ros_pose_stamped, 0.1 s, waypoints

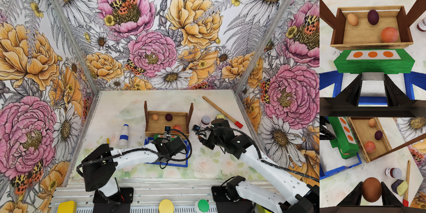R 256 -165 162, 57 32 -75, 79 -48 39, 41. L 234 25 101, 62 -9 -78, -11 -99 3, 46. Camera -126 71 889, 63 -1 -78, -1 -100 0
right_pose: {position: {x: 0.2560, y: -0.1646, z: 0.1619}, orientation: {x: 0.786, y: 0.509, z: 0.349, w: 0.022}}
right_gripper: {position: 0.0408}
left_pose: {position: {x: 0.2344, y: 0.0248, z: 0.1005}, orientation: {x: 0.941, y: -0.045, z: 0.333, w: 0.033}}
left_gripper: {position: 0.0457}

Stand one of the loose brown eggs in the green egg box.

right_pose: {position: {x: 0.2620, y: -0.1586, z: 0.1859}, orientation: {x: 0.812, y: 0.312, z: 0.493, w: -0.007}}
right_gripper: {position: 0.0375}
left_pose: {position: {x: 0.2444, y: 0.0296, z: 0.1055}, orientation: {x: 0.992, y: -0.033, z: 0.125, w: 0.002}}
left_gripper: {position: 0.0421}
